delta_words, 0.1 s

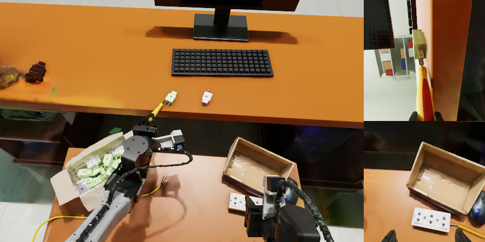R 199 620 98, 0 68 73, 100 0 0, 57. L -90 659 346, 12 23 97, -4 97 -23, 17. Camera 850, 1 89 46, 100 -1 0

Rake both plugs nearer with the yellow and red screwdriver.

R right 0 tipaway 0 open 1 L left 3 up 6 near 11 tipnear 2 ccw 1 close 17
